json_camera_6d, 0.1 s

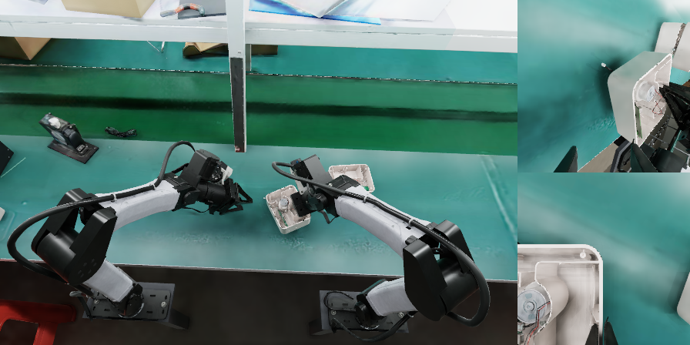R 130 85 889, -12 15 98, 92 -35 17, 3. L -42 90 872, 74 28 61, 66 -51 -55, 38. Camera 884, 1 -51 -86
{"right": {"position": [0.130, 0.085, 0.889], "rotation": [-0.364, -0.927, 0.093, 0.923, -0.346, 0.168], "gripper": 0.003}, "left": {"position": [-0.042, 0.090, 0.872], "rotation": [-0.154, -0.812, 0.563, 0.657, -0.510, -0.555], "gripper": 0.038}}

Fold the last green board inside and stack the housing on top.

{"right": {"position": [0.129, 0.031, 0.849], "rotation": [-0.479, -0.875, -0.065, 0.833, -0.477, 0.282], "gripper": 0.000}, "left": {"position": [-0.057, 0.102, 0.886], "rotation": [-0.222, -0.806, 0.548, 0.589, -0.559, -0.584], "gripper": 0.039}}
